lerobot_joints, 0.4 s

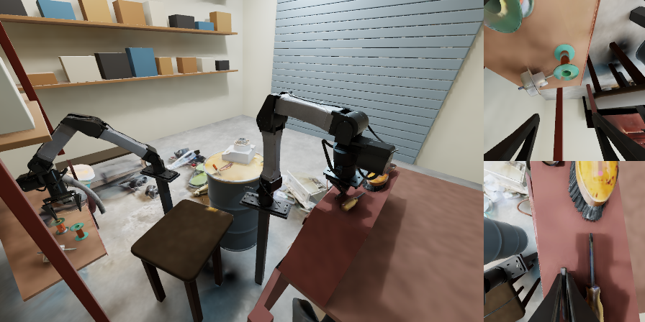R joints -113 86 82 -84 -23 -87, -38 -568 203, 36 -19 -91, -44 -90 2, 9. L joints 142 136 95 -56 -29 75, -368 481 -31, -21 -46 -86, 90 -43 2, 80. Camera -638 -481 592, 79 36 -49, 42 -91 0
{"right_j1.pos": -113.4, "right_j2.pos": 85.5, "right_j3.pos": 82.3, "right_j4.pos": -83.9, "right_j5.pos": -23.3, "right_j6.pos": -87.1, "right_grip.pos": 10, "left_j1.pos": 141.7, "left_j2.pos": 136.2, "left_j3.pos": 94.6, "left_j4.pos": -56.2, "left_j5.pos": -28.7, "left_j6.pos": 75.1, "left_grip.pos": 87}

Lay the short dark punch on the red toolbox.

{"right_j1.pos": -113.8, "right_j2.pos": 86.0, "right_j3.pos": 81.4, "right_j4.pos": -84.2, "right_j5.pos": -25.2, "right_j6.pos": -87.3, "right_grip.pos": 0, "left_j1.pos": 141.7, "left_j2.pos": 136.2, "left_j3.pos": 94.6, "left_j4.pos": -56.2, "left_j5.pos": -28.7, "left_j6.pos": 75.1, "left_grip.pos": 88}
